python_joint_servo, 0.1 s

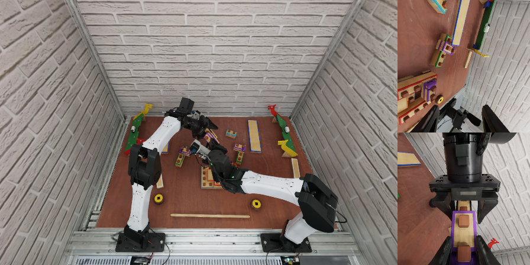R joints 57 94 60 20 47 -45, 356 10 249, 97 15 -19, 24 -53 82, 31. L joints -21 125 116 -47 50 -50, 445 -5 220, 6 -85 -53, 18 -51 84, 50. Camera -118 65 903, 63 0 -78, 0 -100 0
right.servo_j([0.993, 1.644, 1.039, 0.343, 0.827, -0.789])
right.gripper.move(0.031)
left.servo_j([-0.375, 2.179, 2.032, -0.818, 0.872, -0.865])
left.gripper.move(0.050)

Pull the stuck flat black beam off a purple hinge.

right.servo_j([0.968, 1.650, 1.043, 0.331, 0.866, -0.786])
right.gripper.move(0.000)
left.servo_j([-0.364, 2.169, 2.026, -0.865, 0.937, -0.846])
